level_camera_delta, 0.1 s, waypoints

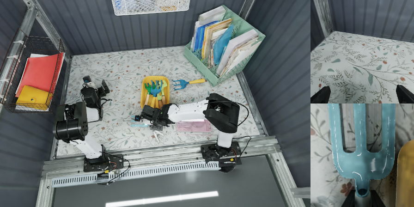R -24 904 350, -22 93 28, 10 -26 96, 19. L -362 823 555, -23 27 94, 96 -10 27, 90. Camera 922, -2 89 46, 100 2 0

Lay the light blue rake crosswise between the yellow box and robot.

R487498499496496504513 L500500500
